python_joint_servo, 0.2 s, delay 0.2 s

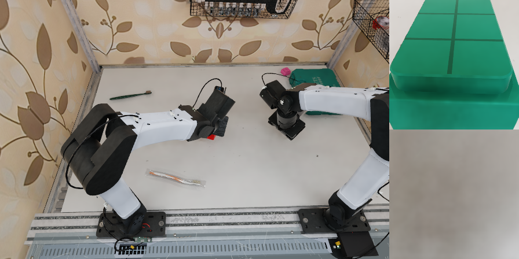R joints 27 99 62 -48 26 78, 311 -224 62, 27 -34 -90, -79 -62 0, 58. L joints -48 88 53 -15 -20 -21, 309 46 123, 66 -22 -72, -33 -94 -1, 32. Camera -175 122 748, 58 -1 -81, -2 -100 0
right.servo_j([0.474, 1.729, 1.081, -0.833, 0.448, 1.368])
right.gripper.move(0.058)
left.servo_j([-0.836, 1.542, 0.933, -0.256, -0.355, -0.372])
left.gripper.move(0.032)

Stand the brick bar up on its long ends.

right.gripper.move(0.059)
left.servo_j([-0.747, 1.718, 1.293, -0.823, -0.140, -0.390])
left.gripper.move(0.000)
